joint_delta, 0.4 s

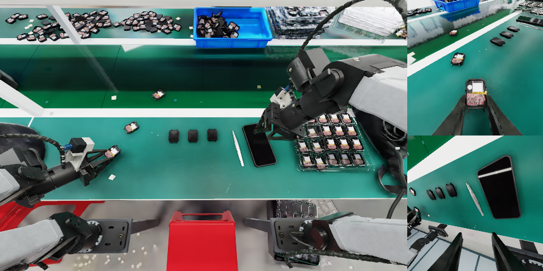R joints 14 89 67 -62 -21 28, 265 -180 130, 0 38 -93, -22 -90 -37, 47. L joints 39 82 19 -17 58 78, 226 311 42, 61 -60 -52, -70 -71 -1, 36. Camera 57 -2 562, 42 -1 -91, 0 -100 1

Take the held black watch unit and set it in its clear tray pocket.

R553520543495568637501 L294225491452388241464
